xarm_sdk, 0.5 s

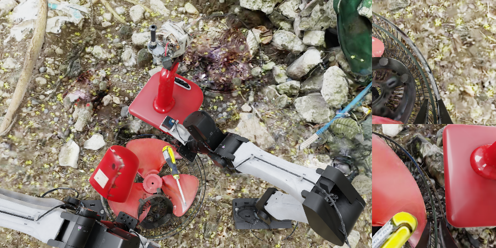R 213 -15 81, 26 56 -79, 87 -49 -5, 13. L -66 92 70, -11 -45 -89, -92 39 -9, 13. Camera 0 2 883, 32 -6 -95, -1 -100 6
right.set_servo_cartesian([213.3, -14.9, 80.7, -176.1, -38.0, 58.4])
right.set_gripper_position(116)
left.set_servo_cartesian([-66.4, 92.2, 70.5, -174.4, -26.7, -115.7])
left.set_gripper_position(119)

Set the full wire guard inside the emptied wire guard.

right.set_servo_cartesian([209.3, -33.0, 97.6, -172.1, -32.7, 51.2])
right.set_gripper_position(129)
left.set_servo_cartesian([-63.4, 102.0, 102.2, -175.5, -24.1, -111.1])
left.set_gripper_position(122)
